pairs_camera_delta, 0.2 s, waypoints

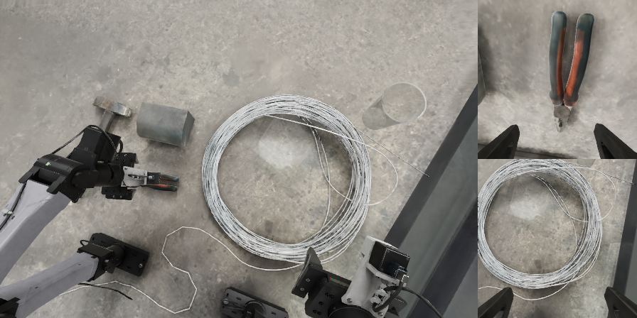R 169 182 372, 22 -34 92, 93 36 -9, 92. L -313 51 646, 7 10 99, -6 99 -10, 79. Camera 727, -4 -13 -99

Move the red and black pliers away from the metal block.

L: position x=-1 y=+9 z=+10 rotation rx=-1.9 ry=-1.2 rz=+3.9 grip=-1
